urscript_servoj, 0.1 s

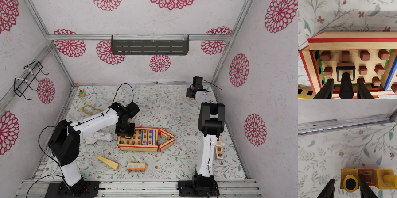R joints -6 133 102 -17 4 3, 599 -372 66, 67 -12 -73, -18 -98 0, 43. L joints -41 106 82 -63 2 -38, 260 68 85, 2 -4 -100, -6 -100 4, 38. Camera -130 -65 890, 63 1 -77, 0 -100 -1
servoj([-0.0987, 2.3185, 1.7815, -0.2979, 0.0643, 0.0570]) # right
rq_move(137) # right
servoj([-0.7160, 1.8582, 1.4225, -1.0973, 0.0315, -0.6667]) # left
rq_move(148) # left

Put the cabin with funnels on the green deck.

servoj([-0.1019, 2.3306, 1.8112, -0.2963, 0.0664, 0.0623]) # right
rq_move(138) # right
servoj([-0.7169, 1.8543, 1.4280, -1.0949, 0.0306, -0.6692]) # left
rq_move(147) # left
